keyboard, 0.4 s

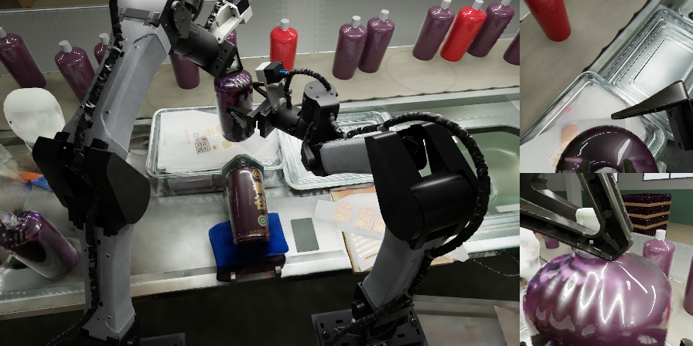R -30 479 559, -82 1 57, 57 0 82, 92. L -50 409 576, 49 72 50, 72 0 -70, 21. Camera 711, 1 80 60, 100 -1 0

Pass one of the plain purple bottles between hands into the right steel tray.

R> a10 w7 L> x21
